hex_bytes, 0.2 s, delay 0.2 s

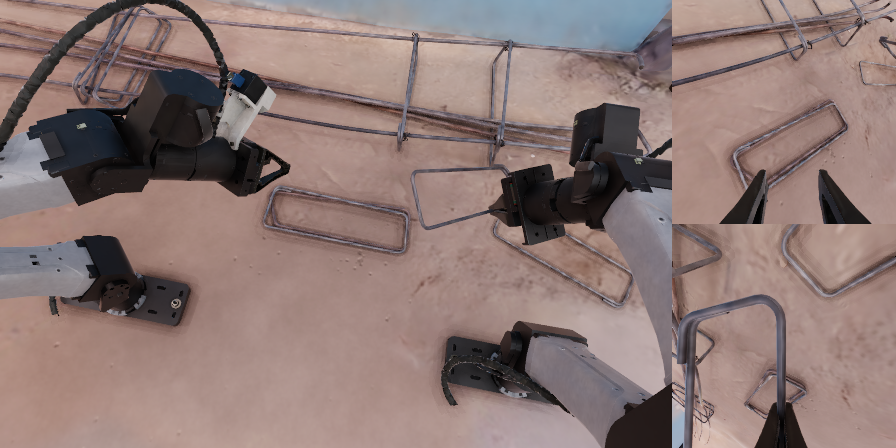R 248 596 278, -30 90 33, 22 40 -89, 5. L -89 539 324, 64 68 35, 71 -34 -62, 39. Camera 713, 0 92 39, 100 0 0

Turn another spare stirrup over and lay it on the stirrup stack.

5C26E295D71951F94FFFF91E89780C6B7A2AA18937
